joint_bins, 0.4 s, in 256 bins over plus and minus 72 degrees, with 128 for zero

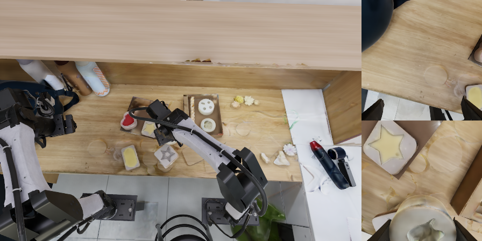R joints 44 105 81 -54 5 17, 288 15 102, 21 8 -97, 45 -89 2, 68. L joints 34 81 79 -69 6 18, 261 402 207, 32 9 -94, 27 -96 0, 91. Camera 20 -33 852, 41 1 -91, 3 -100 1

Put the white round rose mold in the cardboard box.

97 124 122 131 123 113 156 128 128 128 128 128 128 255
